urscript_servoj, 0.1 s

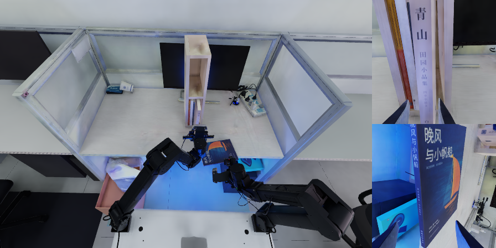R joints 37 73 9 26 20 -76, 266 -185 49, 79 16 -59, 58 12 80, 62. L joints -49 140 79 67 -51 3, 477 -36 114, 100 4 0, 4 -100 1, 35. Camera -124 45 863, 64 -2 -77, 0 -100 2
servoj([0.6521, 1.2700, 0.1557, 0.4491, 0.3464, -1.3315]) # right
rq_move(74) # right
servoj([-0.8591, 2.4482, 1.3724, 1.1679, -0.8852, 0.0592]) # left
rq_move(154) # left

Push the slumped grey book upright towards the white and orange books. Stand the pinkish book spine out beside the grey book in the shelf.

rq_move(76) # right
servoj([-0.8601, 2.4476, 1.3694, 1.1682, -0.8850, 0.0578]) # left
rq_move(156) # left
